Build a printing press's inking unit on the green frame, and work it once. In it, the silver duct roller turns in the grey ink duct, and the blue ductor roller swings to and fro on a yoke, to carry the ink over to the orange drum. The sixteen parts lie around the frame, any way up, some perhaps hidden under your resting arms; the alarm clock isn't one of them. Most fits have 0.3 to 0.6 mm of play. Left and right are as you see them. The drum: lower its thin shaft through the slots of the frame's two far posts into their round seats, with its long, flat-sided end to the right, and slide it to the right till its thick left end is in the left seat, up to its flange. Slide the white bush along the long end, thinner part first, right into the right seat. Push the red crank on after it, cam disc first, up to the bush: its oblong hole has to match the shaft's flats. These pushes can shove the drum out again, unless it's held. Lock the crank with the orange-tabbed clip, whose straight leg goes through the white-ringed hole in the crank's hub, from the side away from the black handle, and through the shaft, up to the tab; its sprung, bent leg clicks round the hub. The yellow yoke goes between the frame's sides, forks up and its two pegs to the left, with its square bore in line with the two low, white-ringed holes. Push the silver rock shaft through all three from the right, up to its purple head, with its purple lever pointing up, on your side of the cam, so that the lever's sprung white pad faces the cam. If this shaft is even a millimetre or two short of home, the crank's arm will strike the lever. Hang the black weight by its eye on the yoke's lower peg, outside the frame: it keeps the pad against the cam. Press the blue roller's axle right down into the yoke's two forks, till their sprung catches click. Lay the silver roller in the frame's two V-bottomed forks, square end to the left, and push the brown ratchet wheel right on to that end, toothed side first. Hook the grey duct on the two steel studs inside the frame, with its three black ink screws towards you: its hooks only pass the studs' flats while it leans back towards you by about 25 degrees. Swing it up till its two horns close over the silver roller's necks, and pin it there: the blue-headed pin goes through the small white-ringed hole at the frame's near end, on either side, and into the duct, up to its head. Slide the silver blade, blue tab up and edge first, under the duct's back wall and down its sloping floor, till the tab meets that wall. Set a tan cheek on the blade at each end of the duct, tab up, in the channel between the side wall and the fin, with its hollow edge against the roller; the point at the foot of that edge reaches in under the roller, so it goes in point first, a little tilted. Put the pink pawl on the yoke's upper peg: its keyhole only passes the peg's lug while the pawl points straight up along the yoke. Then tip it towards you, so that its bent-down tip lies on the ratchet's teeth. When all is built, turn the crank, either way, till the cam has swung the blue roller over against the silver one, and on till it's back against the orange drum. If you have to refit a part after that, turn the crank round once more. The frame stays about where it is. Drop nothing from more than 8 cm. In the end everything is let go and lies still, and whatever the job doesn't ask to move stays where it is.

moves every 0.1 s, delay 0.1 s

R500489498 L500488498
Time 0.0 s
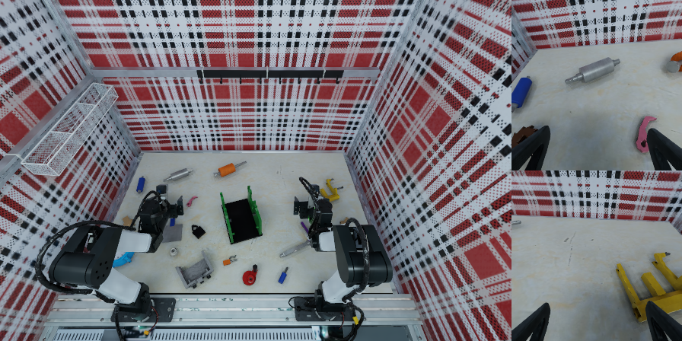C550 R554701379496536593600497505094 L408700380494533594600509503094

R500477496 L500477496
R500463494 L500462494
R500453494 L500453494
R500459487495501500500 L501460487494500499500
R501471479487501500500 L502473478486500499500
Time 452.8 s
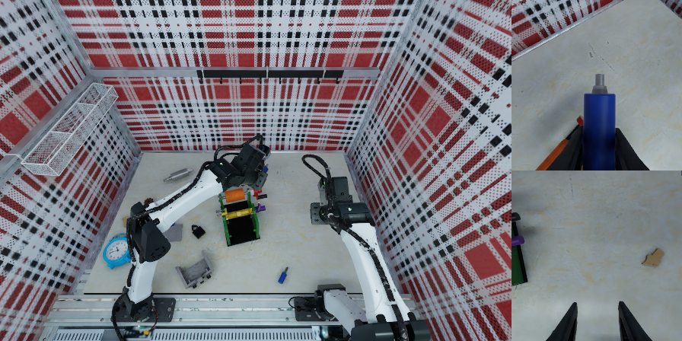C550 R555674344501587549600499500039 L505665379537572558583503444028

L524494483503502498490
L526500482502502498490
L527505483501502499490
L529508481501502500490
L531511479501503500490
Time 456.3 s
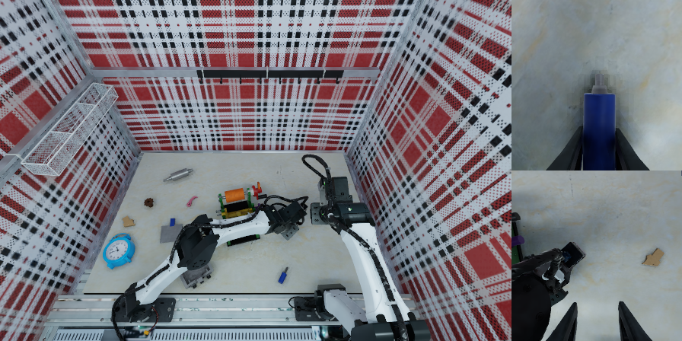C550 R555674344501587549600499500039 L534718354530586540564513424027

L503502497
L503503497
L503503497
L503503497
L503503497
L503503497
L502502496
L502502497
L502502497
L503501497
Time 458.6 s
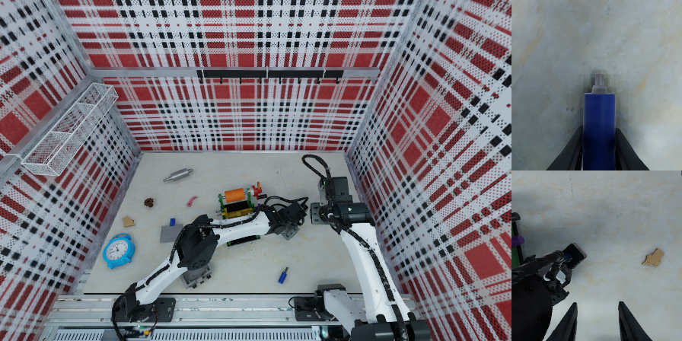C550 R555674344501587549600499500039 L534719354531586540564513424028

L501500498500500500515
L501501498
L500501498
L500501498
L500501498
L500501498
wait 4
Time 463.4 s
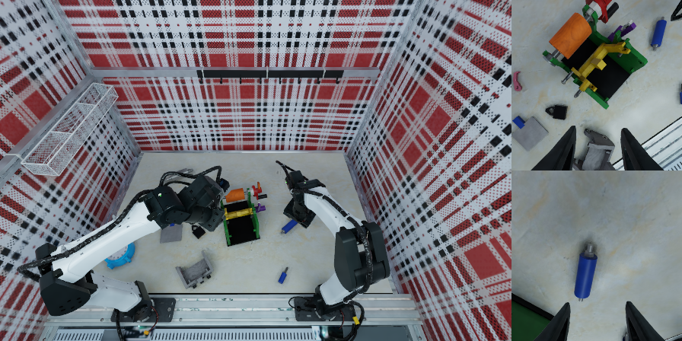C550 R539702350504600509577503437053 L465665337526587541583501445043

R488511504494511503500 L461497496498490498500
R489511503494511503500 L463497495499490497500
R489510503495511504500 L461500496499489497500
R487513504494512504500 L453505496498486498500
R489511502494509503500 L464500496499489498500
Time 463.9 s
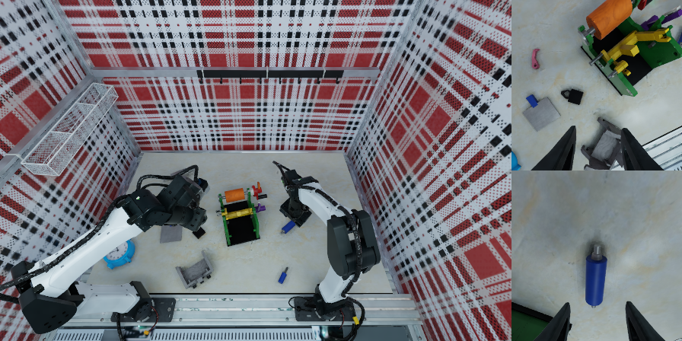C550 R536707353501600503568501426053 L449667338520588542591499459043

R492506501496506502500 L466500496500489498500
R494501500498503501500 L463504497500488498500
R496499500 L454507499500485498500
R496499500 L466502498501489498500
R496499500 L469501500502490498500
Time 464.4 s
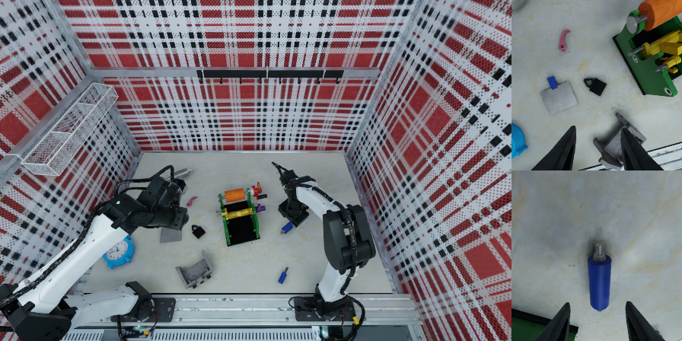C550 R535709353499600500564500423053 L433670339512589545598498478043

R497499500 L467503502502490499500
R497500500 L461505505502489500500
R497500500 L464501506504491500500
R497500500 L473498506505494500500
R497500499 L479497506505496500500
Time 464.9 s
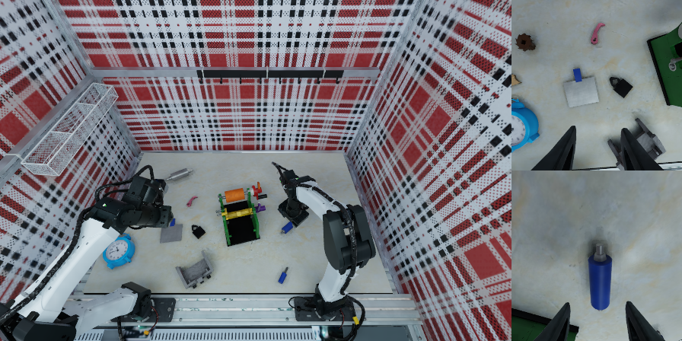C550 R535708353499600500564501423053 L419673341503589545600500494043

R497500499 L486496504505498499500
R497500499 L488496504505499499500
R498500499 L490496503505500499500
R498500499 L491495503505500500500
R499501498 L492495503505500500500
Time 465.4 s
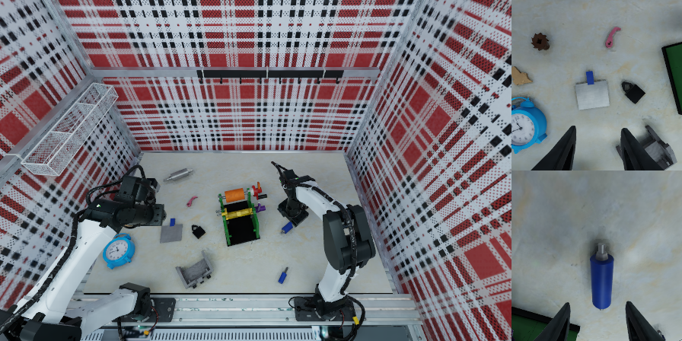C550 R534708354499600501564501423053 L414674343500588547600500499043

R499501498 L492495503504500500500
R499501498 L491495503504499500500
R499501498 L491495503504499500500
R499501498 L495495502504500500500
R499501498 L497495501504501500500
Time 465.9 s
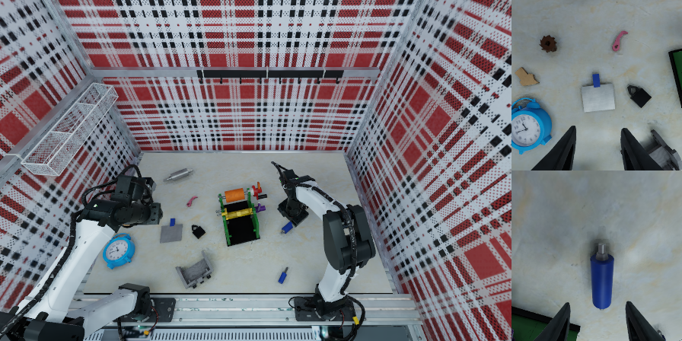C550 R534708354499600501564501423053 L411674344498588548600501501043

R499501498 L499496500503501499500
R499501498 L499496500503501499500
R500500497 L499496499503501499500
R500500498 L499496499503501499500
R501500498 L499496499503501499500
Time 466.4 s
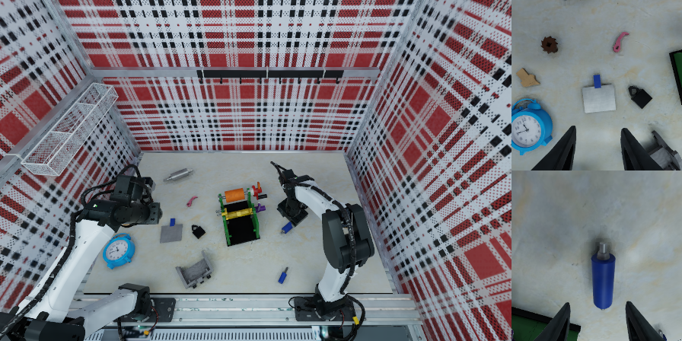C550 R534708354499600500564501423053 L411674344499588548600501501043

L499495500503501499500
L499495500503501499500
L499495500503501499500
L500495500503501500500
L500495500503501500500
L500495500503501500500
L500495499503501499500
L500495500503501499500
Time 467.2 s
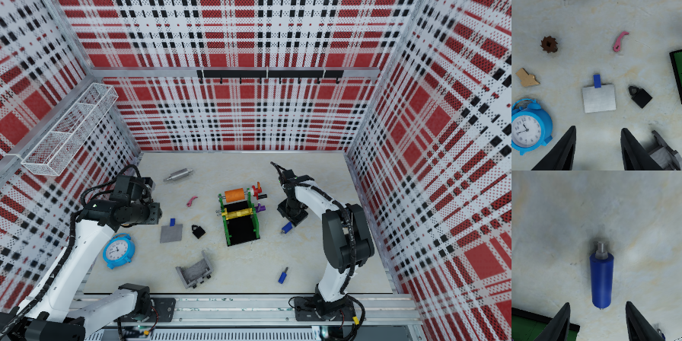C550 R534708353499600499564500423053 L411674344499588548600501501043

L500495500503501499500
L500495500503501499500
L500495500503501500500
L500495500503501500500
L500495500504501500500
L500495500503501499500
L500495499503501499500
L500495499503501499500
L500495499503501499500
L500495499503501500500
R501509499 L500495499503501500500
R503517499 L500495499503501500500
R503518499 L500495499503501499500
R503520499499499500500 L500495499503501499500
R502519501 L500495499503501499500
R502518501 L500496499503501500500
R503517501 L500496500
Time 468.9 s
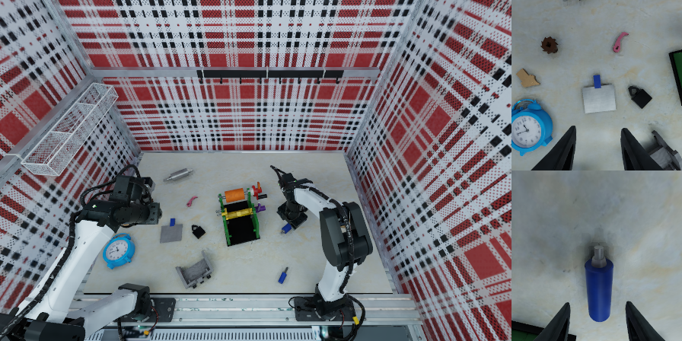C550 R534714352500600498564499423053 L411673344499588548600501500043

R503515502 L500496500
R502514502 L500496500
R503514501 L500496500
R503514501 L500496499
R503511501 L500497499
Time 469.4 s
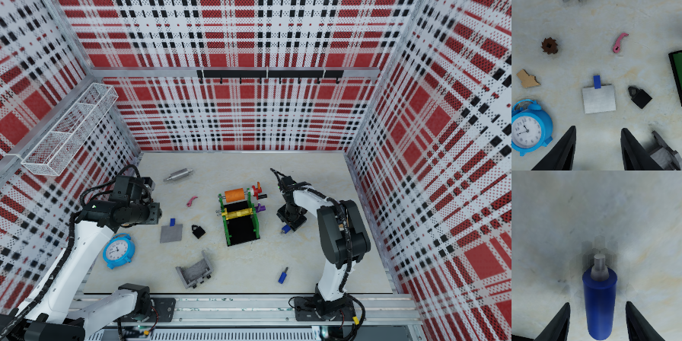C550 R534718352499600498564499424053 L411673344499587549600501500043

R503509501 L500498500
R503506500
R503506499
R503506499
R503506498
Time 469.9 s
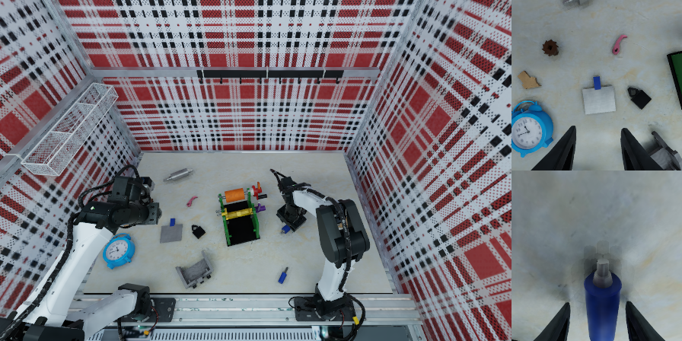C550 R534719353499600499564500424053 L411673344499586550600501499043

R504505499
R504505498
R503505499
R503505498
R503505498
R503505498
R503505498
R503505498
R503504499
R502503501
R501501501
hold
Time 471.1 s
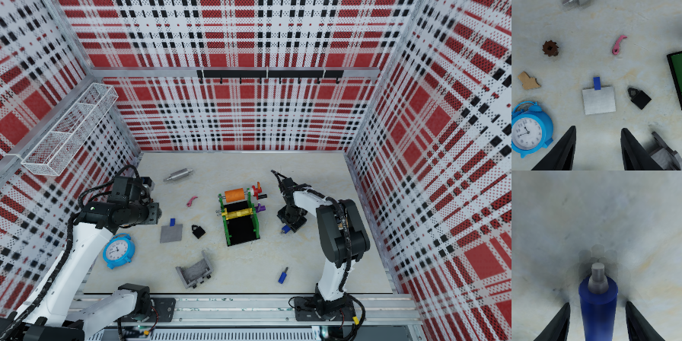C550 R534720352499600499565499424053 L411672344499586550600501500043

R501501500500500500460
R501501500500500500460
R501501500500500500464
R501501500500500500473
R501501500500500500473
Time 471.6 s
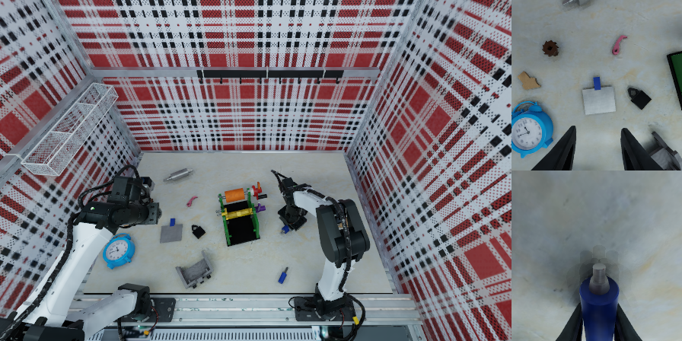C550 R534720353499600499565500424028 L411672344499586550600501500043

R501501500500500499473
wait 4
R500488499
R500475499
R496460498500493498490
R491448499502486496490
R488444499504479494490
R486446494504475492490
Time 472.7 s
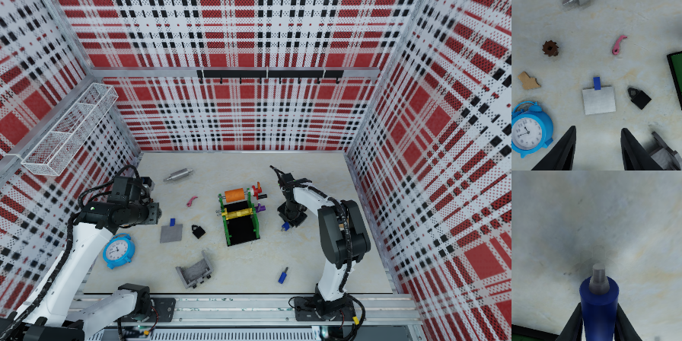C550 R532710354500600499571499430028 L411672344499586550600501500043

R487452491503473491490
R490455491502473490490
R491456492503472489490
R491456493504472489490
R491460493504472490490
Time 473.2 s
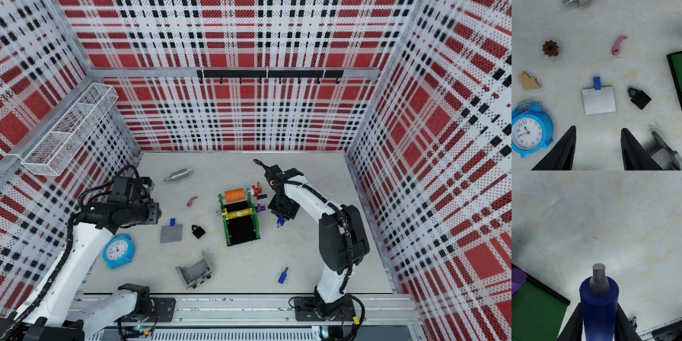C550 R525697352508600502590493457028 L411672344499586550600501500043

R491463493504472490490
R492466494504472490490
R491468495505472490490
R490470496505472490490
R490472497505472490490
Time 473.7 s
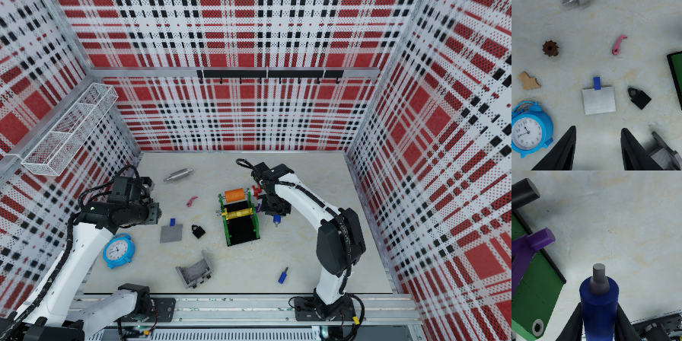C550 R519688350515598508598486490028 L411672344499586550600501500043

R489473498505472490490
R489475499505472490490
R489477499505472490490
R489479499505472490490
R488480499505472490490
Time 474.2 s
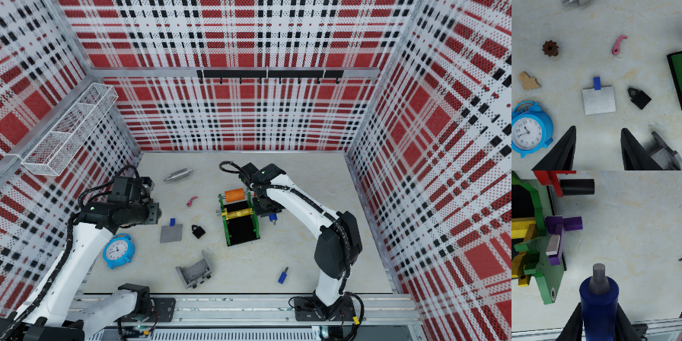C550 R513681349519597517595477523028 L411672344499586550600501500043

R487480500505472490490
R486480501505472490490
R486481501505472490490
R486483501505472490490
R486483501505472490490
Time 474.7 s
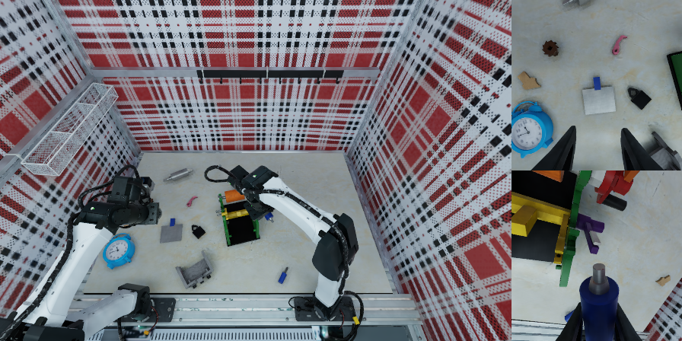C550 R507677348520594526579469553028 L411672344499586550600501500043

R485483501506471490490
R484483501506471491490
R483484501506471491490
R482483502506472492490
R481484503507472493490
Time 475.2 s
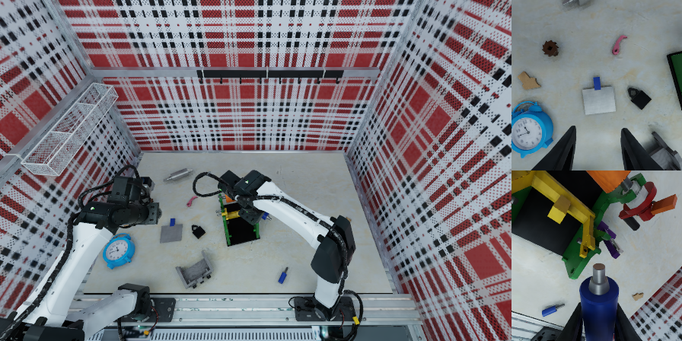C550 R502675346519592534552461576028 L411672344499586550600501500043

R480487504507472494490
R479491504507471494490
R479494503507471494490
R480498502507471493490
R480499501507471494490
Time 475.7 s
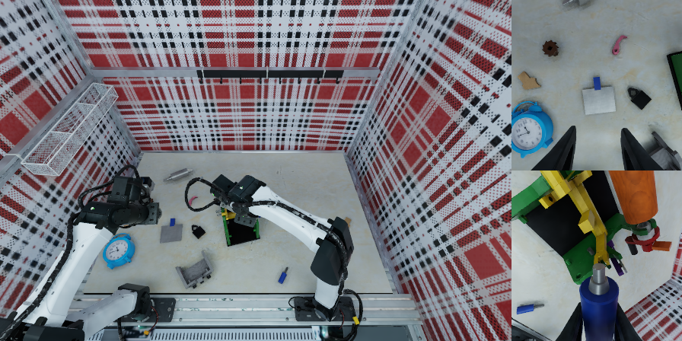C550 R495676345514590540520457588028 L411672344499586550600501500043

R479499502508471495490
R478498502508471496490
R479496503508475498490
R481493505508480500490
R484492506508485502490
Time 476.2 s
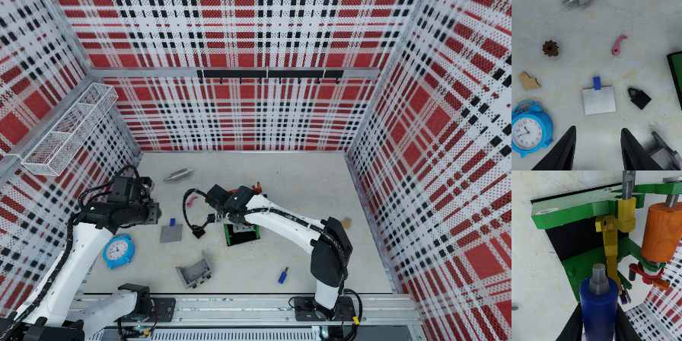C550 R490683345509589544487457589028 L411672344499586550600501500043

R486491505507488503490
R489488503507492503490
R490487503506495504490
R491489504506497504490
R493492505505498504490
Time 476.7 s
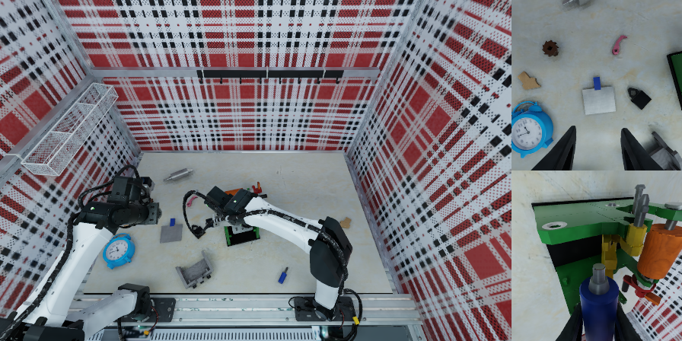C550 R487684346506588547478456587028 L411672344499586550600501500043

R493494505505498504490
R494493504505499504490
R495491503504499504490
R495489503504500504490
R496489503504500503490
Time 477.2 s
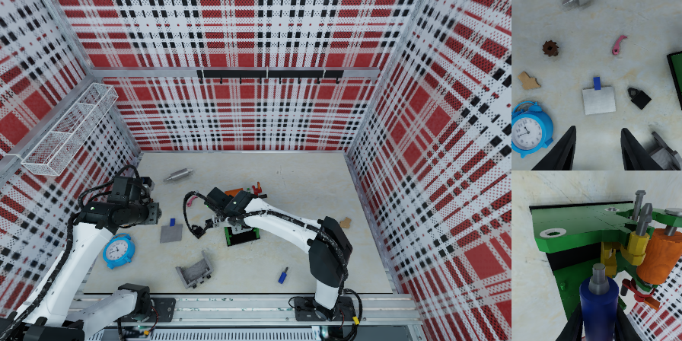C550 R486686347504588547477455586028 L411672344499586550600501500043

R496489502504500503490
R496489502504500503490
R496489503504500503490
R496489503504500503490
R496489503504500503490
R496489503504500503490
R496489503504500503490
R497489503504500503490
R497490502503500503490
R497490501503500503490
R498491500502500503490
